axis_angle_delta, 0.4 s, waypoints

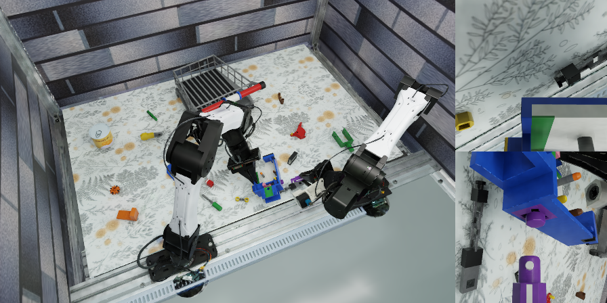R 45 -102 120, 68 32 -66, 63 18 75, 18. L 121 23 69, -58 -21 -79, -25 -87 42, 6. Camera -344 303 955, 55 -22 -81, -38 -92 0

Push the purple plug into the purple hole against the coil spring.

right position: 1.0 0.5 -0.3; rotation: -0.39 -0.88 0.25 4.8; gripper: 1.3
left gripper: 0.0
